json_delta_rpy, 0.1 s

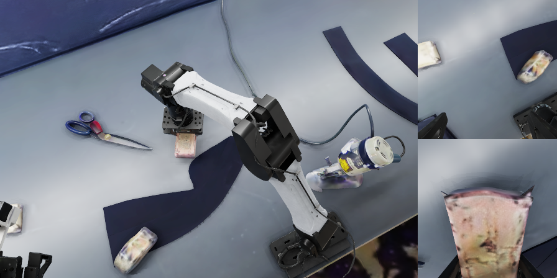R 402 -61 41, -5 -2 -100, -47 -88 4, 59. L 215 338 223, 25 -16 -95, -50 -87 1, 94. Camera 66 25 801, 35 -16 -92, -42 -91 0

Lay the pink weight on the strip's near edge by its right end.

{"right": {"position": {"x": 0.1, "y": 0.4, "z": -2.6}, "grip": 0.20}, "left": {"grip": 1.00}}
